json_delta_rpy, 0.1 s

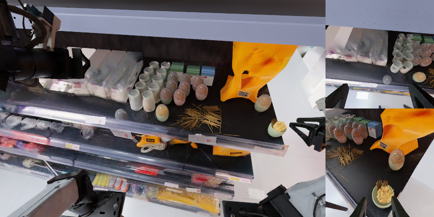R 262 -389 113, 75 51 -41, 54 -84 -4, 37. L 277 287 317, 83 -3 -56, -2 -100 2, 92. Camera -82 -2 572, 64 8 -76, 8 -100 -4

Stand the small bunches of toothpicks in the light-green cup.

{"right": {"position": {"x": 0.3, "y": -0.6, "z": 0.2}}}
